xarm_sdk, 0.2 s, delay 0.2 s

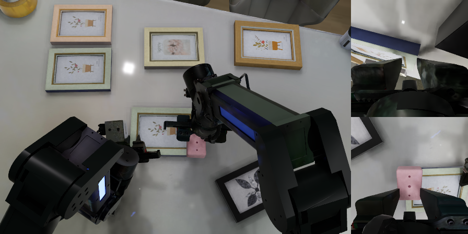R 388 -91 72, -3 7 -100, 0 100 7, 35. L 397 65 17, 76 -15 -63, -3 96 -27, 24. Camera 153 -13 846, 35 -3 -94, 2 -100 4
right.set_servo_cartesian([388.3, -91.3, 72.4, 175.9, -1.5, -179.9])
right.set_gripper_position(360)
left.set_servo_cartesian([397.3, 65.0, 17.2, -156.7, 47.1, -160.9])
left.set_gripper_position(247)

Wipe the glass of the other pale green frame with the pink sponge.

right.set_servo_cartesian([353.9, -78.5, 68.8, 176.6, -0.8, -179.3])
right.set_gripper_position(242)
left.set_servo_cartesian([417.4, 127.0, 25.2, -155.7, 49.4, -160.8])
left.set_gripper_position(0)
